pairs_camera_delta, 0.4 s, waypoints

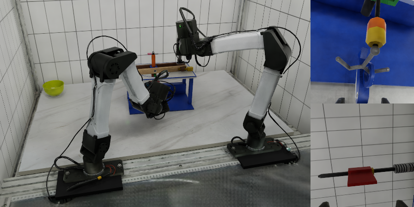R 124 -277 1211, 3 -39 92, -2 92 39, 64. L 12 18 1269, 9 0 100, 94 -33 -8, 33. Camera 685, 0 -87 -49

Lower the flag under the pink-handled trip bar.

R: position x=+0 y=+0 z=+0 rotation rx=-0.1 ry=+0.0 rz=-0.1 grip=+1 | L: position x=+0 y=-8 z=-26 rotation rx=+1.0 ry=+0.4 rz=-0.9 grip=+1
